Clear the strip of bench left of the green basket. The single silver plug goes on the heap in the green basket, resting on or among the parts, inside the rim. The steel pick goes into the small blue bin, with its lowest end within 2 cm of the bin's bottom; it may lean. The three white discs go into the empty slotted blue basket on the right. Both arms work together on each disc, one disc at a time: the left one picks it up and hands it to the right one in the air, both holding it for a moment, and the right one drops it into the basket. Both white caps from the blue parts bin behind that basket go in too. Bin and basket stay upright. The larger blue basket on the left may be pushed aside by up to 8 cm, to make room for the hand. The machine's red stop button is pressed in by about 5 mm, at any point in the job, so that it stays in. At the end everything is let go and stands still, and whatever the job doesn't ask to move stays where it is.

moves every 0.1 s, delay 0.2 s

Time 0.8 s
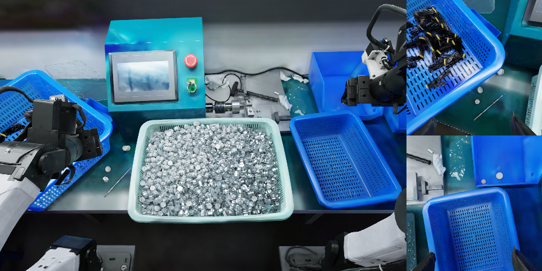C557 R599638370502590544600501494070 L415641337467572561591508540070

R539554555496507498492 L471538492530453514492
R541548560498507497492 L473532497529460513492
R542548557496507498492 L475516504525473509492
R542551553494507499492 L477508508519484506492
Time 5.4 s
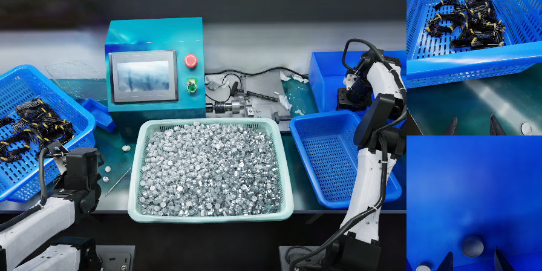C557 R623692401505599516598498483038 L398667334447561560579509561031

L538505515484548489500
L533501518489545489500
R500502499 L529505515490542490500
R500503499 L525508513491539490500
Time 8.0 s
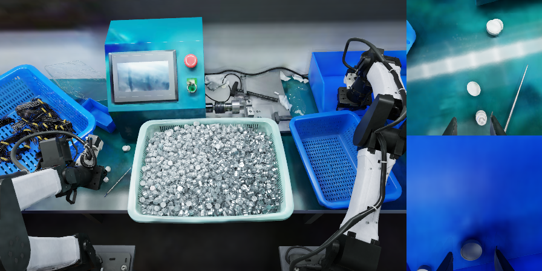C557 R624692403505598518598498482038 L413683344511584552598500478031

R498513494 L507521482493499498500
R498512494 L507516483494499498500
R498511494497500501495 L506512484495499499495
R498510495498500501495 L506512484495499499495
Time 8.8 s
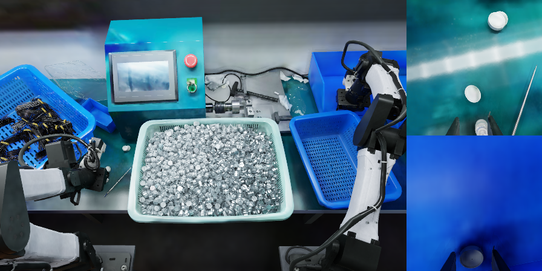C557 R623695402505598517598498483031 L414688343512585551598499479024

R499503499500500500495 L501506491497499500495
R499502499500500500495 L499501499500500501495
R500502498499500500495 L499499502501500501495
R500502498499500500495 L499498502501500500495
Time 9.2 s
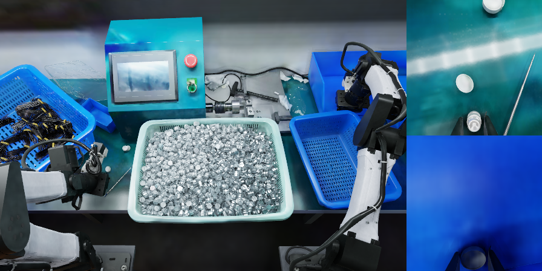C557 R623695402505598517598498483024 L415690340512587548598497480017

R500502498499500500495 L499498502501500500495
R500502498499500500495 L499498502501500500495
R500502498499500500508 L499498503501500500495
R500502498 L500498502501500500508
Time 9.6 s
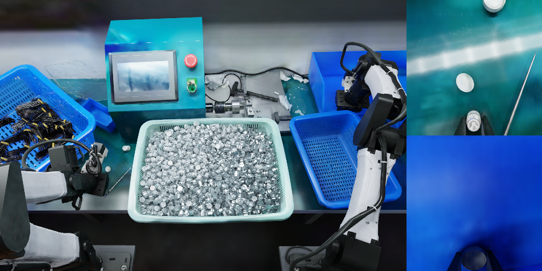C557 R623695402505598517598498483023 L415690340512587548598497480014

R500498499 L500489502
R500493499 L499480502
R501485501501500499500 L499472505
R502478506504500498500 L497465514505500501500
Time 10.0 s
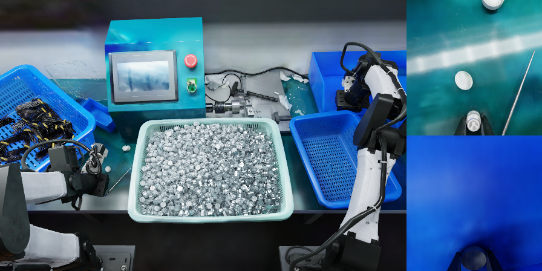C557 R623695402505599516598498483023 L416690337513589544598496480014

R502472509507500498500 L496471517506500502500
R502466509508500497500 L496480515505500502500
R502467508508500497500 L497488511503500501500
R503467509508500497500 L497489509
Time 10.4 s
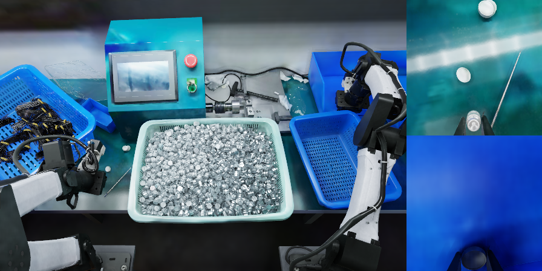C557 R623695401505599516598498483023 L415683338513588546598497480014

R503467510507500498500 L497489510503500501500
R503467510507500498500 L497489511503500501500
R503467511507500498500 L498491509503500501500
R503467511507500498500 L499494505
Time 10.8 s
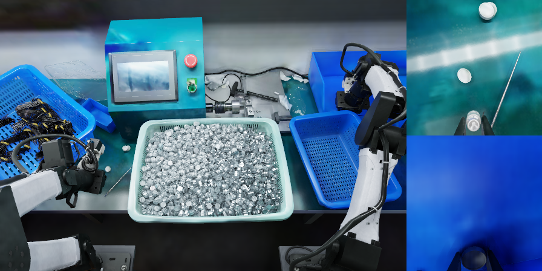C557 R623695400505599516598498483023 L415682339512588547598497480014

R503469511507500498500 L500498501
R503473511507500498500
R502482508505500499500
R500494504
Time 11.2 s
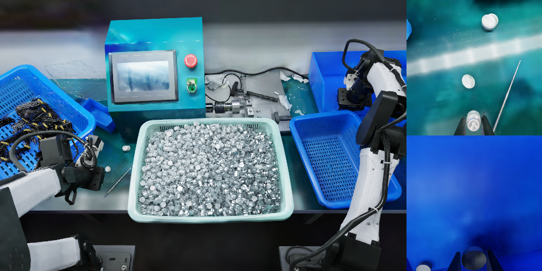C557 R624688402507598520598497483023 L415681340512587548598498480014

R499503501
R499505500
R499505500
R499504500
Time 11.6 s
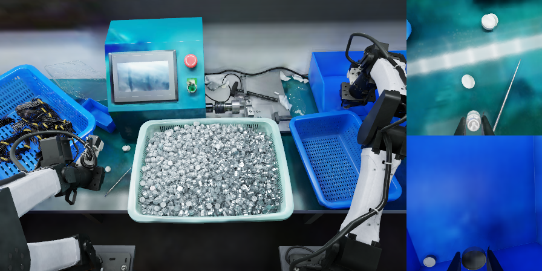C557 R624686404508597523598496482023 L415681340512587548598498480014

R499505500
R500505499
R499505499
R499505498
R499505498
R499505498
R498496497 L503492501
R497488496500500500500 L507485501
R493466486505498500500 L521469505502502500500
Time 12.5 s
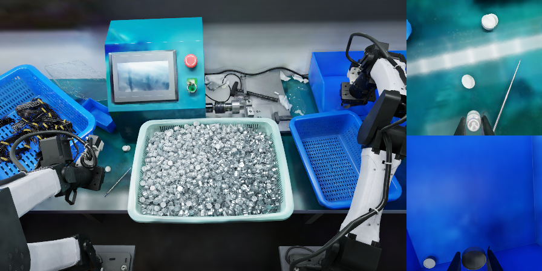C557 R624686404508597523598496482023 L415681340512587547598497480014

R488444477510496499500 L534457508503503500500
R482429467514494499500 L546448510504503500500
R479427463515493499500 L551445511504501499500
R473459449510492501500 L553456508502499499500
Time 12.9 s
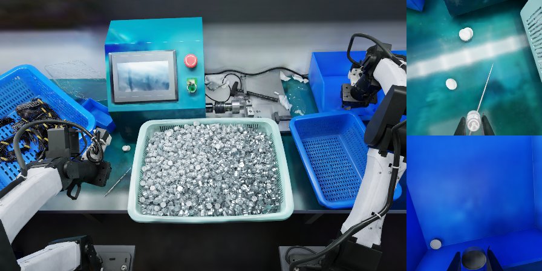C557 R621675398508595530599497483023 L427668341516587547596498471014

R471492440506492502500 L552467505501497500500
R469528434501492504500 L553485501499496500500
R469547434499492505500 L553499499497496501500
R472552443498492505500 L542512499496495502500
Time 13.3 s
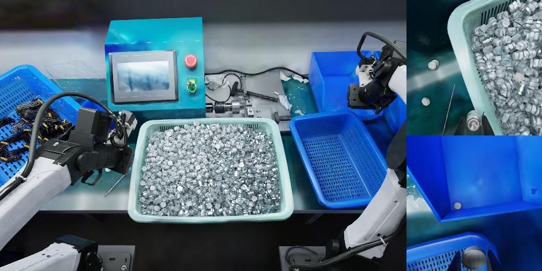C557 R612666381506590542599499489023 L450653343522585549593498463014

R476550451497493505500 L532517501497494502500
R483540466498494503500 L518518504499494502500
R487532475499495503500 L509518504500495501500
R492523485500496502500 L501514503500496501500
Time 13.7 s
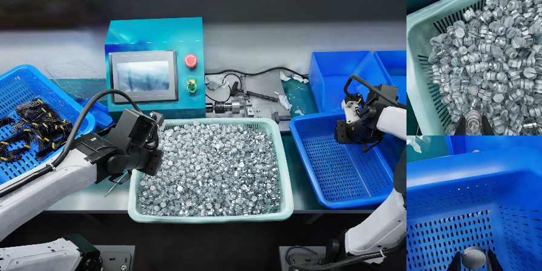C557 R604683364500591541600503495023 L464657342521587545593497462014

R495520490499497502500 L497514499498497503500
R497514493 L494515497497498504514
R498512492 L495515497497498504512
R498512491497499501500 L494514497497499503505
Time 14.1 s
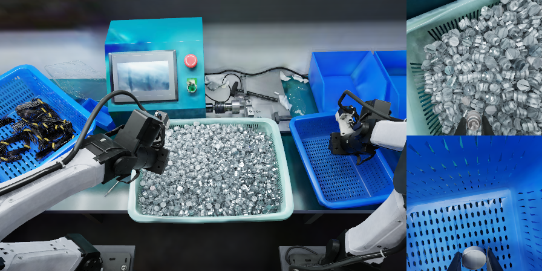C557 R602688363498590543600503497023 L465657343521585548593497465020

R498512492497499501500 L495514497497499503500
R498511492497499501500 L495512497497499503500
R499510493497499501500 L495510496498499503500
R499509494498499501515 L496507497
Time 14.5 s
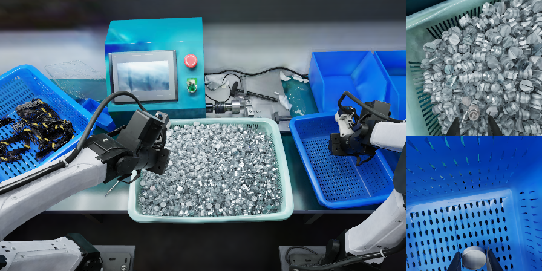C557 R602688362498590543600503497023 L465659343520586547594497465026

R499505496499499501515 L498504498
R499503498499499501508
hold
hold
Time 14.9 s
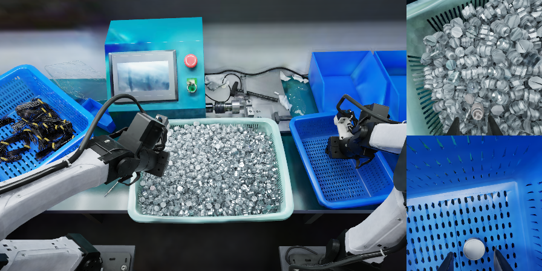C557 R602690360497591541600504498037 L464660343518587546594499466026

hold
hold
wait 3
R501499501
R501498502
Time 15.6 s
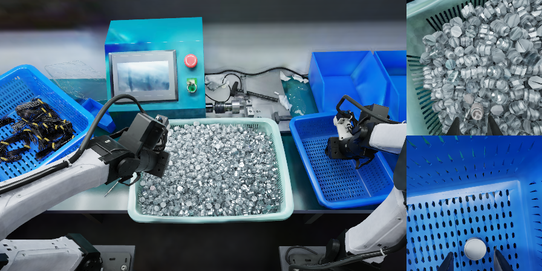C557 R602691360496591540600505499037 L464660342518587546594499466026

R501498502
R501498502
R501498503
R501498503
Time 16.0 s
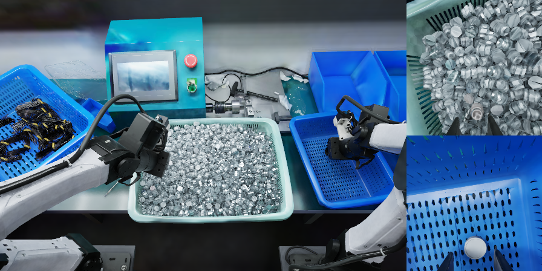C557 R602691360496592540600505498037 L464660342518587546594499466026

R501498503
R501498503
R501498502
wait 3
R500493502 L497493500
R501487503 L495486499500501500500
R504470514502501501500 L478479495499504499500
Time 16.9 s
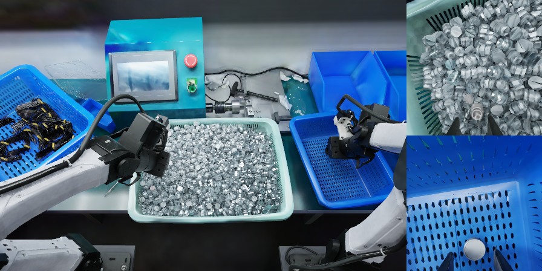C557 R602691360496592540600505498037 L464660342518587546594499466026

R507455525504502501500 L465469495501508497500
R512440542506502502495 L448471493504511495500
R514433551507503503495 L440483487504516495500
R513445557503504506492 L441511480503519496500
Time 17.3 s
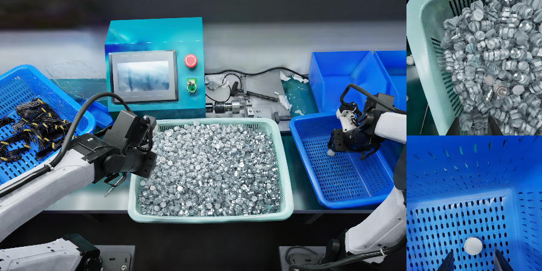C557 R603680365494593537600507498036 L450655340516588544595499468026

R511466555497505509492 L449530479503523496500
R508494552493505511492 L461544480506525495500
R505509550492505511492 L469548485510525495500
R503529546491505511492 L482545488511523495500
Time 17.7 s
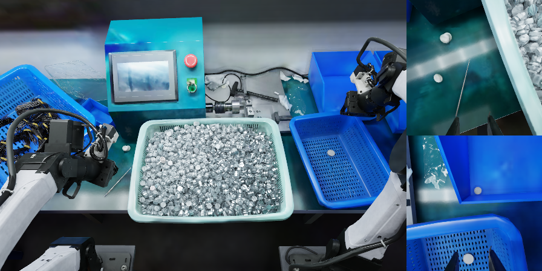C557 R608665384489593536599514495025 L426665334520588543593497463026

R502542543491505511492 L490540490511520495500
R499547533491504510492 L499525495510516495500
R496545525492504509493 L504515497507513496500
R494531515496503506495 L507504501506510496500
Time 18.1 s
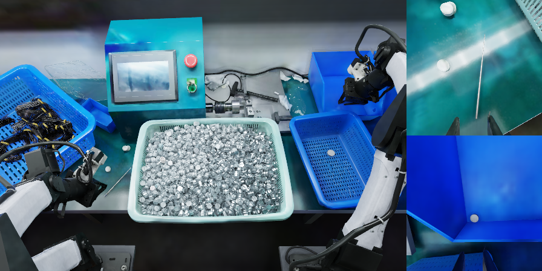C557 R611677398480595525596524487013 L418681330528585545587497451026

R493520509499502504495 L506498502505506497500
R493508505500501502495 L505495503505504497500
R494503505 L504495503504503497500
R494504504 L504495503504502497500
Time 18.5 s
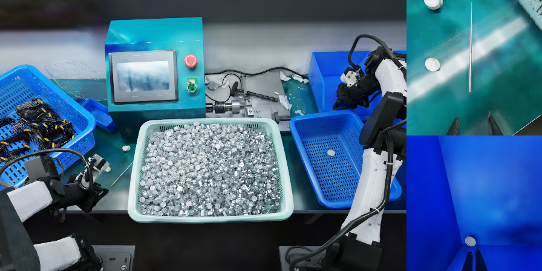C557 R611685400476595521595528484000 L419683329532583545584497446026

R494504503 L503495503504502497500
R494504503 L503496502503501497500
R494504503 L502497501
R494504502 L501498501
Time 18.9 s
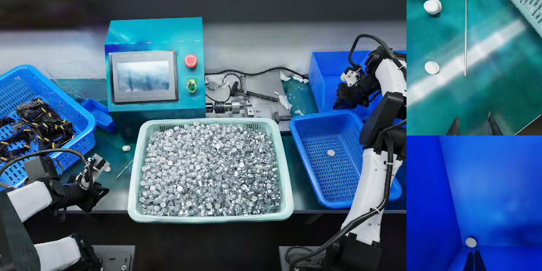C557 R611685400476595522595528484000 L420683330534582547583497444026

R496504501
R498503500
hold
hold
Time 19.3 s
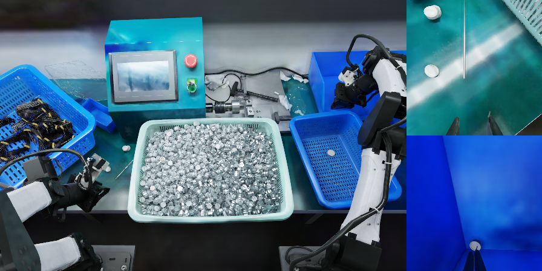C557 R609686401475594522595528484000 L420682330536581547583497444026

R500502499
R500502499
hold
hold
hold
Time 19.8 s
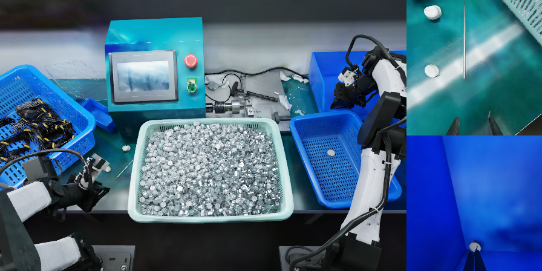C557 R609686401475595521595528484000 L420682330536581547583497444026

hold
R499501498499496498500 L502497505
R498502496497493497500 L504495511
R496504495496488494500 L508492523499499501500
R497505496497485491500 L510488536
R499505496497483489500 L509491542499496501500
R500504495496482489500 L508497542498494501500
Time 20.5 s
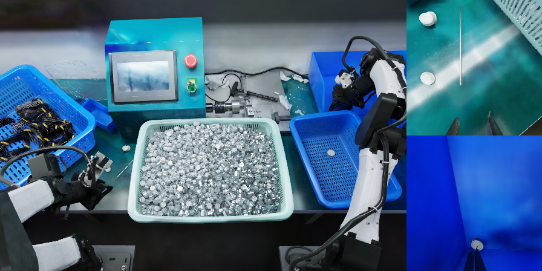C557 R607688399475596515596526490000 L424681334537581546581496441026

R503508495496486490500 L505505529498493501500
R505510496497489491500 L501508521499493501500
R506507497498493493500 L498505513499494501500
R506503498498495495500 L499503507498496501500
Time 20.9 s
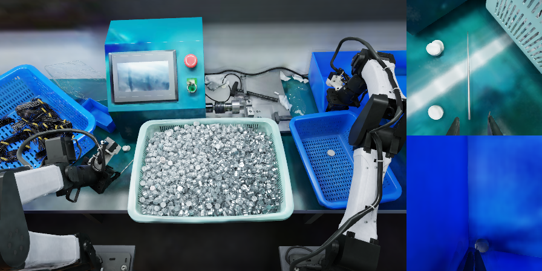C557 R606691397480598508598520503000 L427681344535580549583498444026

R505502498499497496500 L499501505
R504501500500497496500 L499500506
R503499499500498497500 L499500506
R503499498499498497500 L499500506
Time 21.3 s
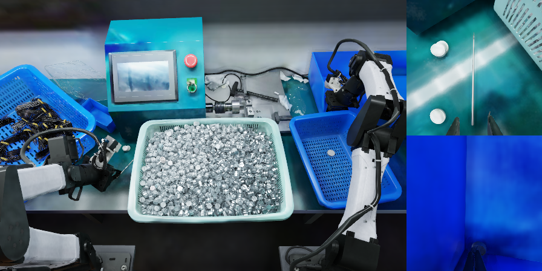C557 R607692397482598507598518505000 L426682344534581548584497446026

R502498498 L498499506
R502498499 L498498506
R501498499 L499497506
R500498499 L499498503
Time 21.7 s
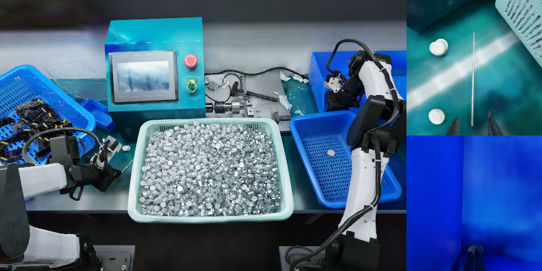C557 R608692397484599506599516506000 L426683345533581548585497447026

R500498499
R499497500
R499497500
R499498500
